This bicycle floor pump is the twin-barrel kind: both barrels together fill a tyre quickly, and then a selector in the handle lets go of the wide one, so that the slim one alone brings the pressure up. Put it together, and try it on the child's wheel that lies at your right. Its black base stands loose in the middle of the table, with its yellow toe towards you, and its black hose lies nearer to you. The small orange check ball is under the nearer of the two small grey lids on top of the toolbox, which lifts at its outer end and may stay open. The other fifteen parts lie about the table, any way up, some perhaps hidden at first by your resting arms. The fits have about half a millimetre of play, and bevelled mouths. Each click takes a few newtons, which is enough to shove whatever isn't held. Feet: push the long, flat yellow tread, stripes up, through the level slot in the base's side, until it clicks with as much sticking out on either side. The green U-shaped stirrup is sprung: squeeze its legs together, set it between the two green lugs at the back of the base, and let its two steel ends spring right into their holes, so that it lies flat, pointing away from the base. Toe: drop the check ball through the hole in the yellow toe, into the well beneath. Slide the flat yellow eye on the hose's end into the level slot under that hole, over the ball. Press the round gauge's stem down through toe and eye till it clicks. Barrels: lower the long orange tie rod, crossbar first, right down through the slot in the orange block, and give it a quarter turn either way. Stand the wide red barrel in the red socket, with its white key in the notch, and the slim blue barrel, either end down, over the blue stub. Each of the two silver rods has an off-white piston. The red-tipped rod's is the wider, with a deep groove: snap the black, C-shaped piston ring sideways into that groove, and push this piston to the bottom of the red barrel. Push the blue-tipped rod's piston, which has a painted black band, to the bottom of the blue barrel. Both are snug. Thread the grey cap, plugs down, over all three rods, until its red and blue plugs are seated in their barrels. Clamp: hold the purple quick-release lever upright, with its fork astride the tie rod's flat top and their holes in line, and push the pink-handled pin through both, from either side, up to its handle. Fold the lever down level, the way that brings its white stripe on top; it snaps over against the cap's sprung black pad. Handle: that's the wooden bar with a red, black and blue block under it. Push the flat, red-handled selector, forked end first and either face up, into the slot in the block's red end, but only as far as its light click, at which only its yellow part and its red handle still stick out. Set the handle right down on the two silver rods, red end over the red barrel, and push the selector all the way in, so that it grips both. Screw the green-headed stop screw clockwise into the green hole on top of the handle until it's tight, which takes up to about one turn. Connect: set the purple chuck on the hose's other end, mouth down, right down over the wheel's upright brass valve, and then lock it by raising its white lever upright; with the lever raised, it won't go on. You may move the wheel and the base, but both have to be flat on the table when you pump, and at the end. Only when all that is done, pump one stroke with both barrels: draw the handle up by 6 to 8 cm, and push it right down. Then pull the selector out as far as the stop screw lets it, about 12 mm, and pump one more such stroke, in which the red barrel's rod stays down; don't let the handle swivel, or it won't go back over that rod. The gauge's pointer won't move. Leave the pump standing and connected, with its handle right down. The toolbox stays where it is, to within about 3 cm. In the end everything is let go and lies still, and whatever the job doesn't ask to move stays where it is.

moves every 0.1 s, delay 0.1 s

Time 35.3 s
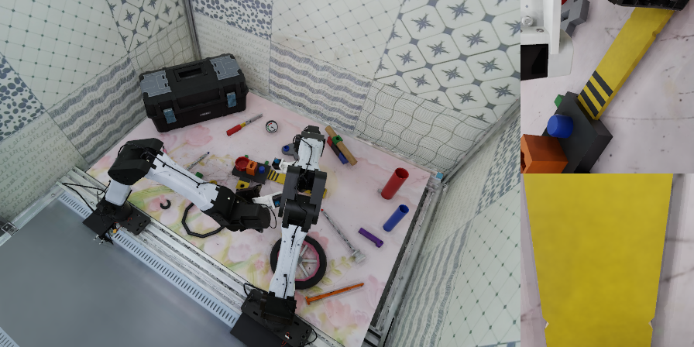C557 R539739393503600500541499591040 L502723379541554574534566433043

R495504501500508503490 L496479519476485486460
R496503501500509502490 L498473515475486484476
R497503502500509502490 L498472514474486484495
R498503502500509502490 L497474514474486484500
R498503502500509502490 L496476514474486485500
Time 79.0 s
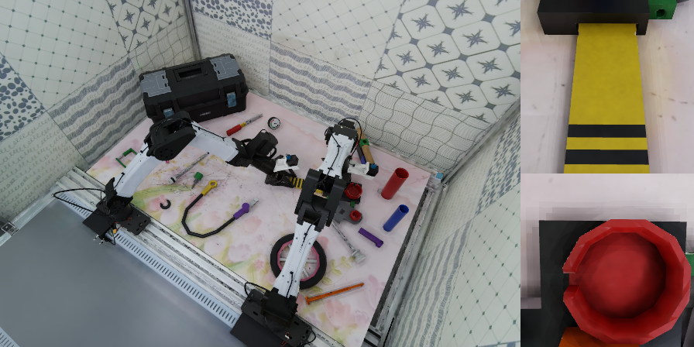C557 R574731390529595491474499403035 L533739399580556478473499404039

R482543486490499511490 L514494494
R482543486490499511490 L510494495
R482543486490499511490 L510494495500501498490
R482543486490499511490 L510494494
R482543485490499511490 L512493494
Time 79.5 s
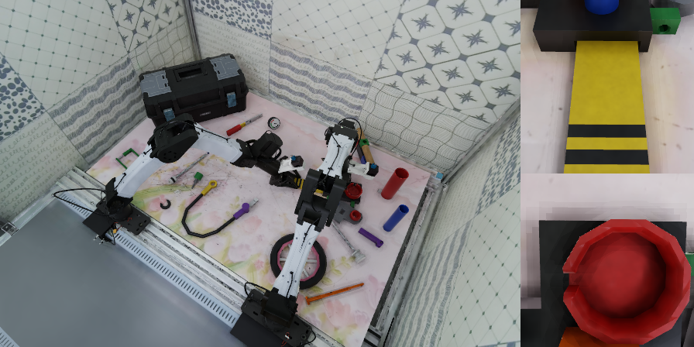C557 R574731390529595492474499403035 L536739398580556478473499404039

R482542485490499511490 L513493494
R482543485490499511490 L510493494
R481543486490499511490 L507494495
R481543486490499511490 L505493496
R482543485490499511490 L505494496
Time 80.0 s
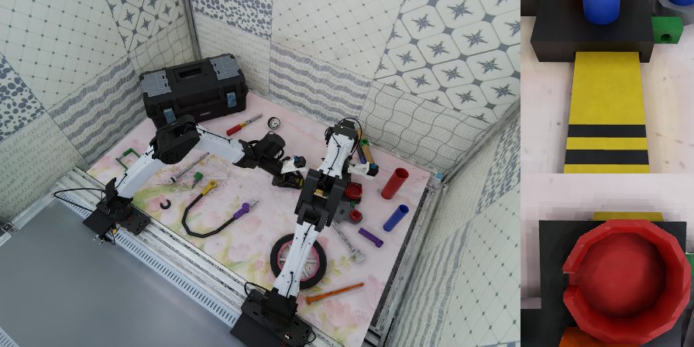C557 R574731390529595492474499403035 L538739397580556478474499404039

R482543485490500511490 L505494496
R482543485490499511490 L505493496
R482543486490499511490 L505493496
R482542485490499511490 L505493496
R482543485490499511490 L505494496
R482543486490499511490 L505494496
R481543486490499511490 L505494496
R481543486490499511490 L505494496
R482543485490499511490 L504494496
R482543485490499511490 L504494496
R482543485490499511490 L504494496
R482543485490499511490 L504494496
R482543485490499511490 L504494496
R482543485490499511490 L504494496
R481543486490499511490 L503494497
R481543486490499511490 L503494497
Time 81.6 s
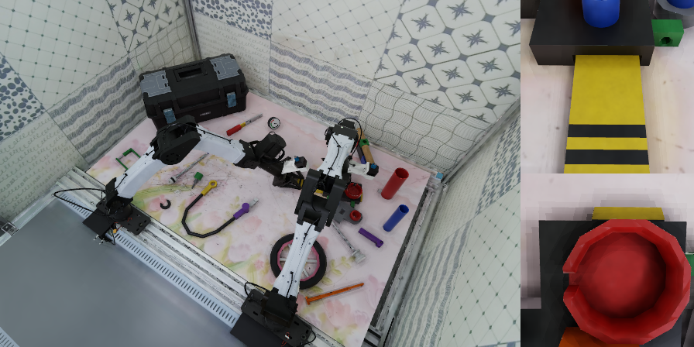C557 R574731390529595492474499403035 L539739397580556478474500403039

R481543486490499511490 L502494498
R482542485490499511490 L502494498
R482543485490500511490 L502495498
R482542485490500511490 L502495498
R482543485490499511490 L502495498
R482543485490499511490 L507495496
R482543485490499511490 L511494495
R482543485490499511490 L514494494
R482543486490499511490 L515494494
R482543486490499511490 L515494494
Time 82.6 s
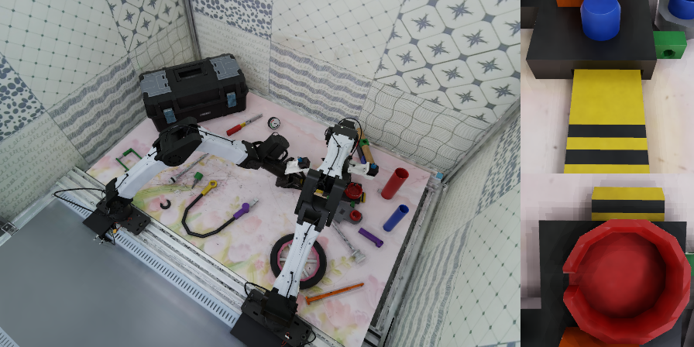C557 R574731390529595492474499403035 L542739396580556478474500403039

R481543486490499511490 L515494494499501497490
R482542485490499511490 L510494495
R482543485490500511490 L509494495
R482543485490500511490 L510493495
R481543485490499511490 L511493495
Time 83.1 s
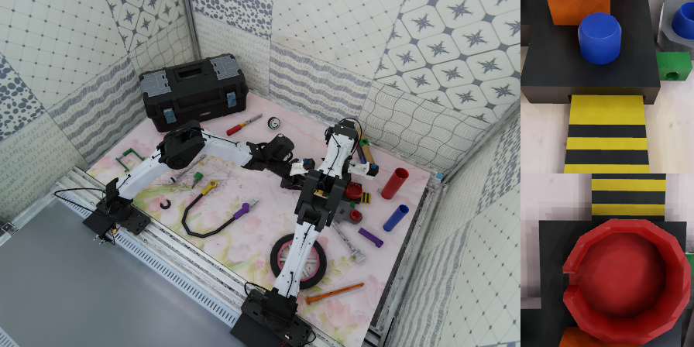C557 R574731390529595492474499403035 L546739395580555478474499403039

R481543485490499511490 L511493495
R482543485490500511490 L511493495500502498490
R482543485490500511490 L511493495500502498490
R482543485490500511490 L508493496500502498490
R482542485490500511490 L504493497500502498490
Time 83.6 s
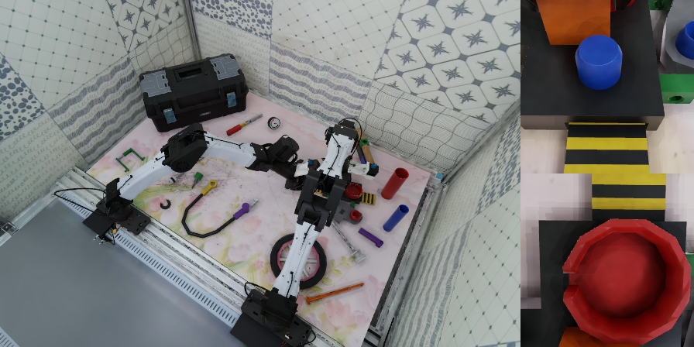C557 R574731390529595492474499403035 L550739394580555478474499403039

R481543485490500511490 L503493497500502497490
R482542485490500511490 L503494497500502497490
R481543485490500511490 L503494497500502497490
R482543485490500511490 L503494497500502497490
R481543485490500511490 L503494497500502497490
R482543485490500511490 L503494497500502497490
R481543485490500511490 L503494497500502497490
R482542485490500511490 L503494497500502497490
R482543485490500511490 L503494497500502497490
R482543485490500511490 L503494497500502497490
R481542486490500511490 L503494497
R481543485490500511490 L502494497
R482543485490500511490 L502494497
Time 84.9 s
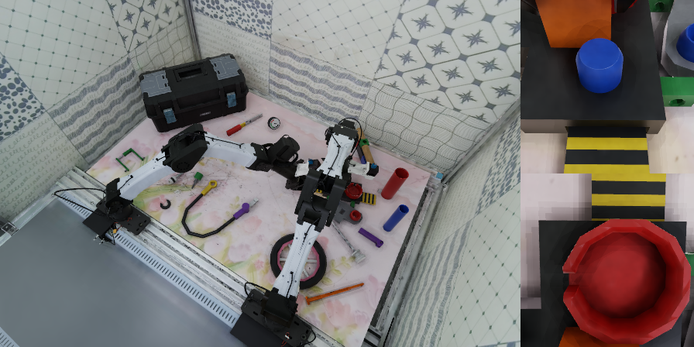C557 R574731390529595492474499403035 L550739394580555478474499403039

R482543485490500511490 L502494497
R482542485490500511490 L502494497
R481543485490500511490 L502494497
R481543485490500511490 L502494497
R482543485490500511490 L502494497
R482543485490500511490 L502494497
R482543485490500511490 L502494497
R481543485490500511490 L502495498
R482543485490500511490 L502495498
R482542485490500511490 L502495498
R482543485490500511490 L502495498
R481543485490500511490 L500498500499501499490
R481543485490500511490 L498500502499500500490
R482543485490500511490 L497502504
R482542485490500511490 L496503504
R481543485490500511490 L495505505499499501490
R481543486490500511490 L494508506499498502490
R482543485490500511490 L492510507499498503490
R482542485490500511490 L492510507499498503490
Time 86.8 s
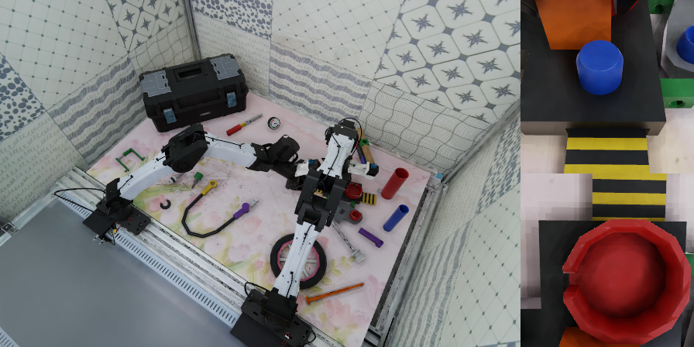C557 R574731390529595492474499403035 L550739394581554478474499404039

R482542485490500511490 L492510507499498503490
R482543485490500511490 L492510507499498503490
R482543485490500511490 L492510507499498503490
R482543485490500511490 L492509507499498503490
R481543485490500511490 L492509507499498504490
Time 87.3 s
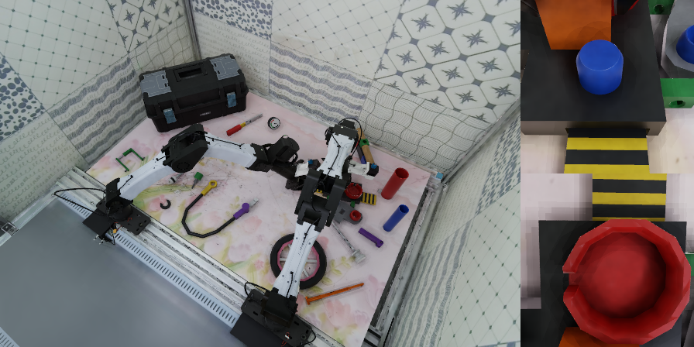C557 R574731390529595492474499403035 L550739394581554478474499404039

R481542486490500511490 L492509507499498504490
R481543485490500511490 L492509507499498504490
R482543485490500511490 L492509507499498504490
R482542485490500511490 L492509507499498504490
R482543485490500511490 L492509507499498504490
R482543485490500511490 L493509507499498504490
R482542485490500511490 L493509506499498504490
R481542486490500511490 L493509506499498504490
R481543486490500511490 L493509506499498504490
R482543485490500511490 L493509506499498504490
R482543485490500511490 L493509506499498504490
R482543485490500511490 L493509506499498504490
R481543485490500511490 L493509506500498504490
R482543485490500511490 L493509506500498504490
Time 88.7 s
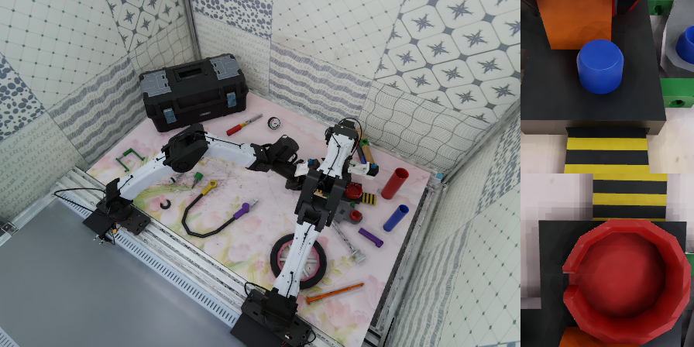C557 R574731390529595492474499403035 L550739394581553477473499404039

R482543485490500511490 L493509506500498504490
R482543485490500511490 L493509505500498504490
R481543485490499511490 L493509506500498504490
R481543486490499511490 L493509506500498505490
R481543485490499511490 L493509506500498505490
